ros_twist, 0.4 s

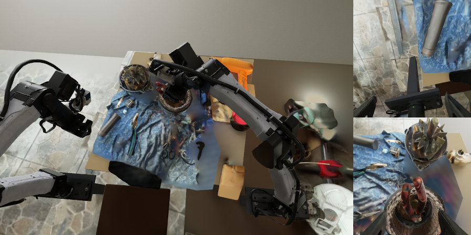R 366 34 169, 21 52 -83, 96 -29 6, 67. L 204 346 138, 0 1 -100, -34 -94 -1, 91. Camera -4 -24 858, 35 3 -94, 8 -100 0

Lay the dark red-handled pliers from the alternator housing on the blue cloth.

right_twist: {linear: {x: 0.008, y: 0.001, z: 0.001}, angular: {x: 0.01, y: -0.01, z: 0.03}}
right_gripper: {position: 0.068}
left_twist: {linear: {x: 0.000, y: 0.000, z: 0.000}, angular: {x: 0.00, y: 0.00, z: 0.00}}
left_gripper: {position: 0.092}
